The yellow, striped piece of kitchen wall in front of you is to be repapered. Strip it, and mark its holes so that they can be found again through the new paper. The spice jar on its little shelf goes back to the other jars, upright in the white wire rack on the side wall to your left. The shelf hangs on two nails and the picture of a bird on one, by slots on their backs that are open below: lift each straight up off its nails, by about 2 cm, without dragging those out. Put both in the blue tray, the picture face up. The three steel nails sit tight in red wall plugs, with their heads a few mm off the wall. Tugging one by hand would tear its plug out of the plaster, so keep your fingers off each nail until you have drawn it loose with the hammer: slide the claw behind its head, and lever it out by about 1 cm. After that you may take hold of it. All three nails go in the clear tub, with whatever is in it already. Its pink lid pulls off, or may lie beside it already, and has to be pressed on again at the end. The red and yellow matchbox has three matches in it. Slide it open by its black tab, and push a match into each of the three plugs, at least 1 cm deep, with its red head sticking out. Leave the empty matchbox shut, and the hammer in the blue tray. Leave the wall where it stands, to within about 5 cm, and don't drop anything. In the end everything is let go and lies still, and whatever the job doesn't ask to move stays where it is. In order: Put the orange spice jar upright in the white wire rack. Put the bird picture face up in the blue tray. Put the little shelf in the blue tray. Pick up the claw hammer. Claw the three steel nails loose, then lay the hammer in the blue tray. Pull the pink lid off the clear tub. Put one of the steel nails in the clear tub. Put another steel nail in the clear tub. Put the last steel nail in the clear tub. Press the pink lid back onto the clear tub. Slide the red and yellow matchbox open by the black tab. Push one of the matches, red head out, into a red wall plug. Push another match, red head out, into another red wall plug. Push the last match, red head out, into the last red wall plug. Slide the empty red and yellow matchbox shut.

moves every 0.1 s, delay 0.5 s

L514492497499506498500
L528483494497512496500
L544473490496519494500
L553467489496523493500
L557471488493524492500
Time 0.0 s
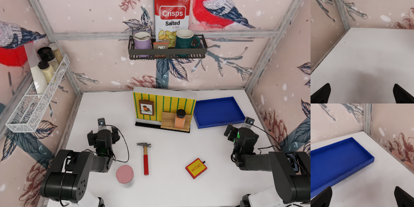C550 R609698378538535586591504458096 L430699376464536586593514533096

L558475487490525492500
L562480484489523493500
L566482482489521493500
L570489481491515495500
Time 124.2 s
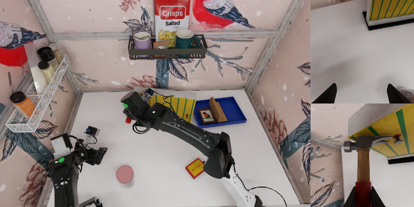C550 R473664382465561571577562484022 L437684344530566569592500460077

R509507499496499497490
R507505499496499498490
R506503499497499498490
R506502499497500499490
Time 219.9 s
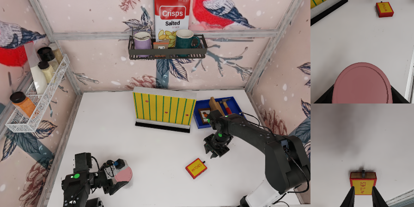C550 R565708344486598490557500418028 L466700318567564537547502412073

L490529475484497510490
L492523481488498508490
L494517486491499506490
L496511491495499504490
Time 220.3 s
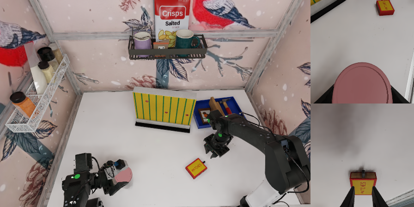C550 R565708344486598490557500418028 L466701318567565537547502412073

L498504497498500502490
L500498502502500500490
hold
hold
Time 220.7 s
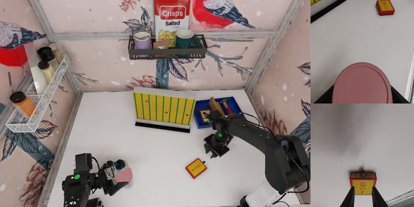C550 R565708344486598490557500418028 L466701318567565537547502412073

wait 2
L500500500500500501523
L500500500500500501523
L500500500500500501517
L500498501
L501497501
L501497501
L499482500
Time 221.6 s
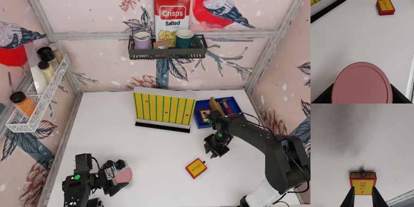C550 R565708344486598490557500418028 L466701318566565537547503412086

L498468499
L496452498
L496443497
L513457494497502501500
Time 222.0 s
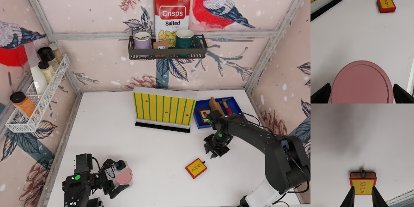C550 R565708344486598490557500418028 L466702318565566537547503412095

L531472492493503502500
L549494495489502506491
L552505508489493510491
L554511522491486512495
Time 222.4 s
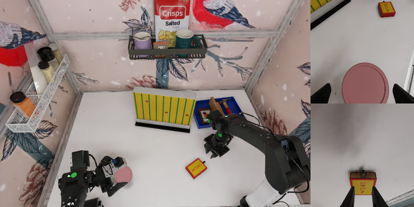C550 R565708344486598490557500418028 L464693319564566539548506413095

L555513532493481512500
L559508538498479508500
L565500539503480503500
L571495535506482497500
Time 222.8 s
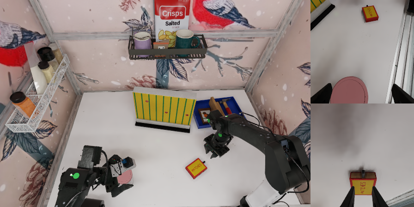C550 R565708344486598490557500418028 L476687313565572524533502406089

L575492532508483493500
L578492529509483490500
L579492527511483488500
L578497526511484487500
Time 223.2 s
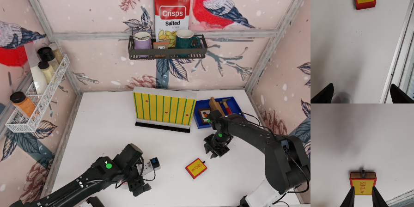C550 R565708344486598490557500418028 L493698314547587513536495407087

L577501526510485487500
L563506524508488488500
L551509520507491490500
L534500516505494491500
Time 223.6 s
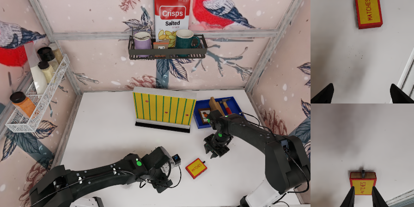C550 R565708344486598490557500418028 L513703319543588521546499411087

L525491513505495492500
L519485511504497492500
L516485510504497493500
L514487508503498494500
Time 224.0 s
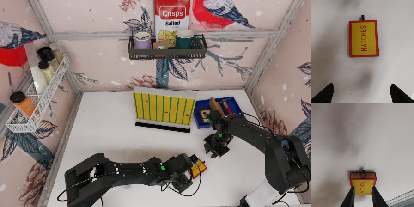C550 R565708344486598490557500418028 L532710323544585530554502416087

L512488508503498495500
L512489507502498496500
L512489507502498496500
L511489507502498496500
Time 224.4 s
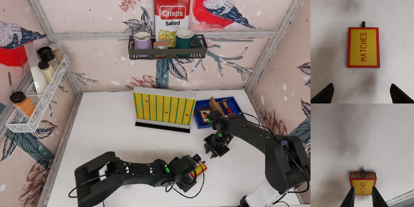C550 R565708344486598490557500418028 L536712324546583533556502417087

L511490507502499496500
L510490506502499496500
L510490506502499496500
L510490506502499496500
L511490506502499496500
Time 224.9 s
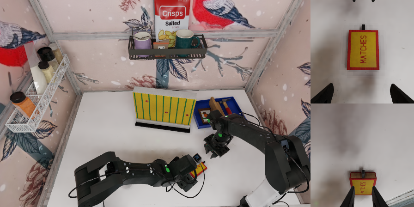C550 R565708344486598490557500418028 L536711325546582534557502418087

L511490506502499496500
L510490506502499497500
L509492506502499497500
L508493505502499497500
L507494505502499498500
L507494505502499498500
L507494505502499498500
L507494505502499498500
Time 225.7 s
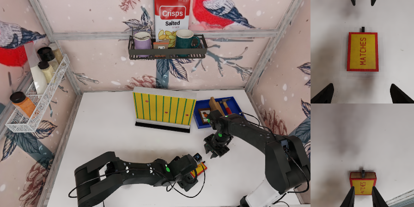C550 R565708344486598490557500418028 L537711325547581534557501418087

L507494505502499498500
L507494505
L506495504
L504498502
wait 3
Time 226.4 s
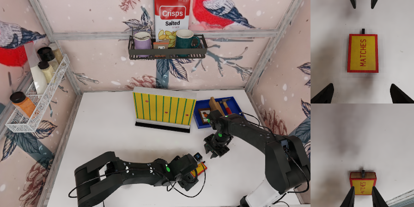C550 R565708344486598490557500418028 L538710326548581535557502418087

R497512497 L505512502
R494524495500501500500 L509523504
R492531495 L510527505
R489530499 L509524505500501499500
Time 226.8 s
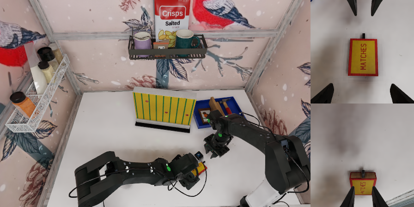C550 R565708344486598490557500418028 L539709326549580536558502418087

R489526504503501501500 L509516506
R489523506503501502500 L509514505501501497500
R492516506503501502500 L506510503
R493510506503501502500 L503506502
R494505505502501501500
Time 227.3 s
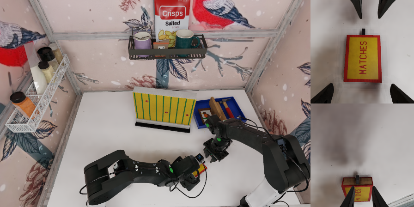C550 R564715340487598487557497418028 L540716327547581535557503418087

R494503505
R495503503
R496502503 L498501500
R496502503 L498502499
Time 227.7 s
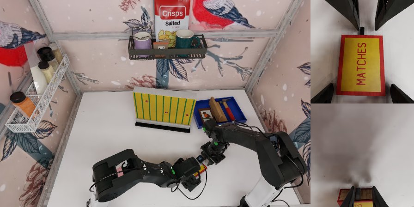C550 R563721340487598488557497418028 L542721328548580536558502418087

R496502503 L498502499
R496502503 L498502499
R496502503 L498502499
R496502503 L497502499
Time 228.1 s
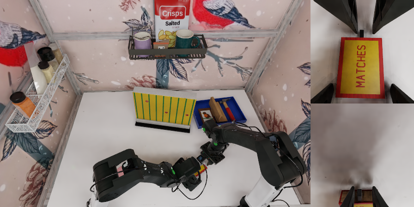C550 R563721340487598489556498417028 L543721328549579536557502418087

R496502503 L497502500
R497501502 L497502500
R498500502 L497502500
R498500502 L498502499
R499499502 L498502499
R499499502 L498502499
R499499501 L498502499
L498502499
